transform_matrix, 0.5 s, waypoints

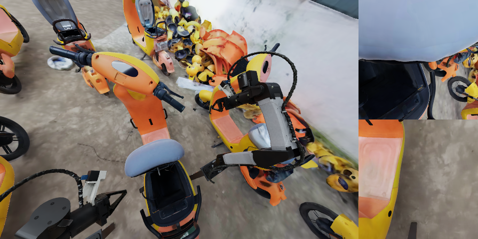R 270 -425 932, 45 1 -89, -1 -100 -1, 93. L 107 140 839, 11 -88 -47, -35 -47 81, 0. Camera 58 76 1355, 40 -44 -80, -47 -85 24
right matrix: 0.891 -0.010 0.453 0.270 -0.014 -1.000 0.005 -0.425 0.453 -0.011 -0.891 0.932; gripper: 0.093
left matrix: 0.929 -0.353 0.106 0.107 -0.079 -0.471 -0.879 0.140 0.360 0.809 -0.465 0.839; gripper: 0.000

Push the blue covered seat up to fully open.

left matrix: 0.867 -0.296 0.400 0.120 0.192 -0.544 -0.817 0.090 0.460 0.785 -0.415 0.815
